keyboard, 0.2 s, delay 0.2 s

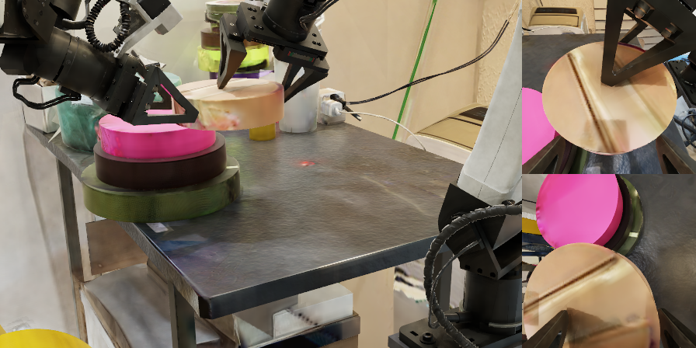R -13 175 864, -43 84 32, 88 31 36, 80. L -106 189 826, 81 48 33, 40 -4 -92, 86. Camera 350, -1 32 95, 100 3 0

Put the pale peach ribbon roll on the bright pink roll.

R> a2 r2 w3 L> a1 r2 w3 x1
